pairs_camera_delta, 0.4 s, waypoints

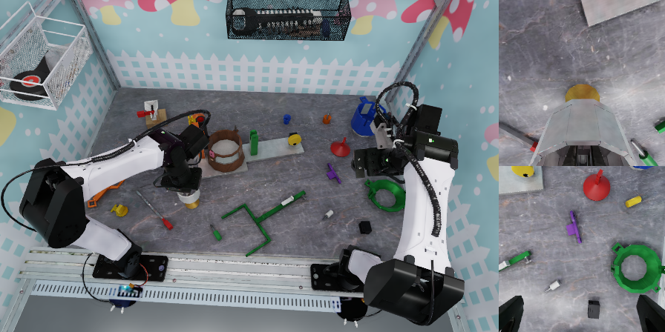R 319 -5 748, -6 8 100, 100 -7 6, 93. L -185 70 859, 1 47 88, 99 10 -6, 10. Camera 845, 1 -56 -83

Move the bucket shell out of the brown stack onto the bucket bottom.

R: position x=+0 y=+0 z=+0 rotation rx=-0.1 ry=+0.0 rz=-0.1 | L: position x=+0 y=+2 z=+5 rotation rx=-0.1 ry=-0.4 rz=-0.4 grip=-6
